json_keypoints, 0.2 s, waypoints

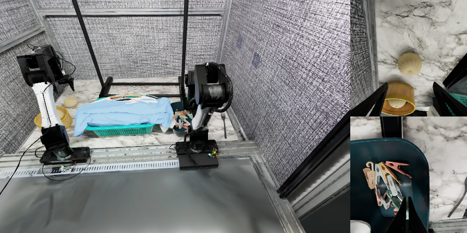R 213 -308 69, 18 -3 -98, -3 -100 2, 3. L 435 452 104, -2 -1 -100, 26 -97 0, 86. Camera -496 -160 669, 75 -6 -66, -8 -100 0
{"right": {"points": [191.3, -305.3, 187.4, 213.5, -296.7, 69.2, 212.7, -320.2, 69.7]}, "left": {"points": [436.7, 452.2, 223.5, 448.1, 400.4, 103.6, 421.0, 502.7, 103.5]}}

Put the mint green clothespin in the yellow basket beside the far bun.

{"right": {"points": [179.7, -302.7, 228.8, 200.4, -297.1, 110.3, 199.8, -317.1, 111.0]}, "left": {"points": [436.8, 452.2, 223.3, 448.1, 400.3, 103.4, 421.0, 502.9, 103.3]}}
